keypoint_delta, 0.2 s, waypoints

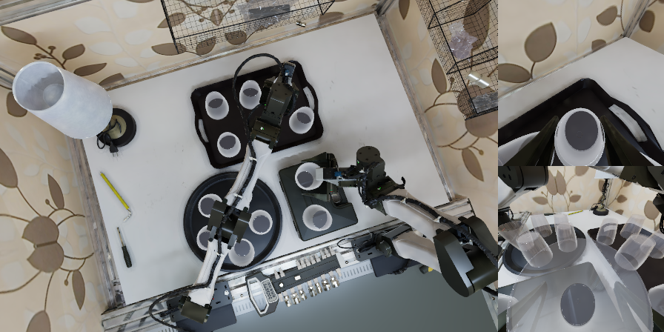R 169 872 66, -95 32 2, 2 0 100, 94. L 104 882 361, 26 54 80, 95 2 -32, 60. Camera 974, 0 99 11, 100 0 0

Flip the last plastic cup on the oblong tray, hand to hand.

R500504500500500540498502457 L500503501511506492489504501
